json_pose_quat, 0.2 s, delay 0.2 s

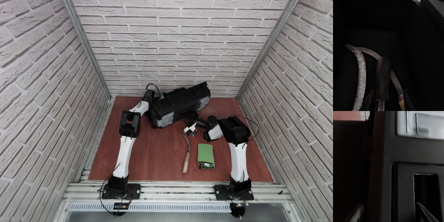R 433 -52 146, 39 92 12, -16 -6 99, 70. L 572 54 68, 25 -83 -51, -89 -41 23, 39. Camera -129 75 878, 64 -1 -77, 0 -100 2
{"right": {"position": [0.433, -0.052, 0.146], "rotation": [0.193, 0.092, 0.658, 0.722], "gripper": 0.070}, "left": {"position": [0.572, 0.054, 0.068], "rotation": [0.346, 0.759, -0.421, 0.357], "gripper": 0.039}}

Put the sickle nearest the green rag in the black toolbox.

{"right": {"rotation": [0.192, 0.091, 0.658, 0.723], "gripper": 0.038}, "left": {"position": [0.515, 0.129, 0.156], "rotation": [0.279, 0.792, -0.441, 0.316], "gripper": 0.040}}
